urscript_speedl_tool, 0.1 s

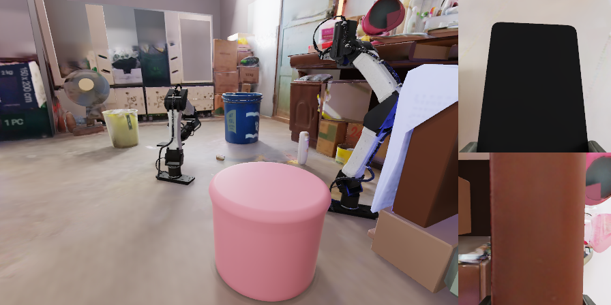R 524 -77 1036, 69 1 72, 1 -100 1, 58. L -351 416 1405, -69 71 12, 18 1 98, 74. Camera 512, 0 32 95, 100 0 0

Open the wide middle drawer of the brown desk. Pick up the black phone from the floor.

speedl(in_tool([0.001, 0.000, -0.004, -0.02, 0.03, 0.00]), a=5) # right
rq_move(209) # right
speedl(in_tool([0.000, 0.000, 0.000, 0.00, 0.00, 0.00]), a=5) # left
rq_move(166) # left
